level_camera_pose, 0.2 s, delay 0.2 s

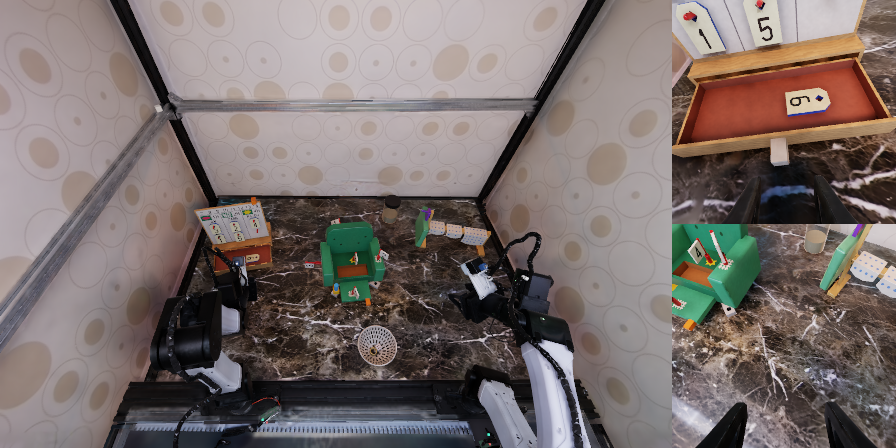R 342 707 347, -34 67 66, 88 -1 47, 55. L -305 854 466, -16 53 83, 99 12 12, 40. Camera 884, 0 77 64, 100 -1 0
R586677337466567566588499547055 L424714366484553583599512512040

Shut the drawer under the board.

L423713367482545588598502520039
